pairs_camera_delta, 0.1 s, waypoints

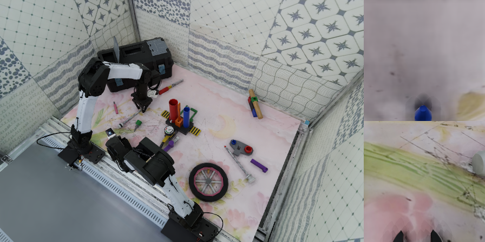R -324 113 1060, -47 -26 84, 82 -48 31, 51. L -224 -67 1179, -16 68 72, 74 56 -37, 32. Camera 964, 0 -55 -84

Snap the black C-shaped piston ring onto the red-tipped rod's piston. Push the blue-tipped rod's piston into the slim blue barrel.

R: position x=+0 y=+1 z=+0 rotation rx=+0.0 ry=-0.3 rz=+0.0 grip=-42 | L: position x=+4 y=-2 z=+2 rotation rx=+0.9 ry=+0.8 rz=-1.1 grip=-32
